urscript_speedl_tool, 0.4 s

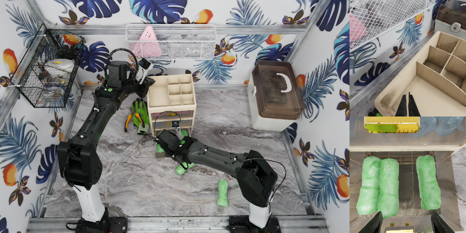R 17 842 410, -1 82 58, 100 -4 7, 63. L -93 649 615, 64 44 63, 69 4 -72, 5. Camera 944, 1 83 56, 100 -1 0

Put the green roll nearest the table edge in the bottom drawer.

speedl(in_tool([-0.060, 0.074, -0.057, -0.05, 0.01, 0.07]), a=5) # right
rq_move(81) # right
speedl(in_tool([0.000, 0.000, 0.000, 0.01, 0.00, -0.01]), a=5) # left
rq_move(240) # left
